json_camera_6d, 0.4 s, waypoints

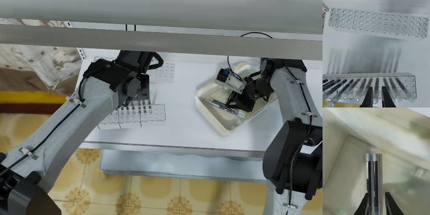R 235 -17 777, -41 29 87, 48 -74 48, 25. L -87 -54 659, -7 -4 100, 100 -1 7, 15. Camera 711, 0 -46 -89
{"right": {"position": [0.235, -0.017, 0.777], "rotation": [-0.779, -0.607, -0.159, 0.478, -0.739, 0.475], "gripper": 0.025}, "left": {"position": [-0.087, -0.054, 0.659], "rotation": [-0.011, -0.999, -0.044, 0.997, -0.015, 0.071], "gripper": 0.015}}

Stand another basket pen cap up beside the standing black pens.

{"right": {"position": [0.241, -0.035, 0.745], "rotation": [-0.787, -0.584, -0.197, 0.470, -0.775, 0.422], "gripper": 0.026}, "left": {"position": [-0.090, -0.070, 0.625], "rotation": [-0.041, -0.992, -0.121, 0.998, -0.046, 0.036], "gripper": 0.015}}
